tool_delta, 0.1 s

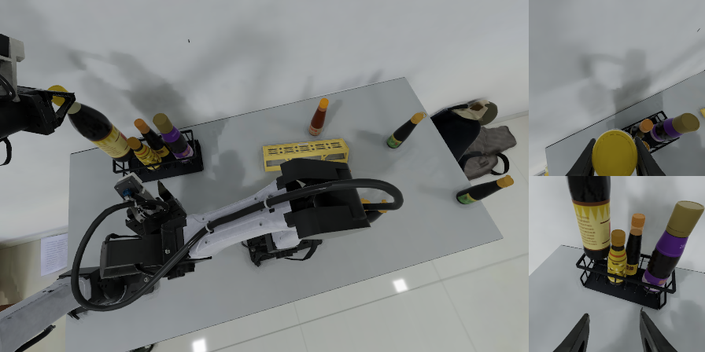R -263 528 171, -46 35 81, 87 -2 50, 45. L -389 371 307, 16 57 81, 98 0 -20, 32. Camera 715, -1 93 37, 100 1 0

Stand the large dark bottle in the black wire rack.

R500500500500500500501 L496501502501500499468
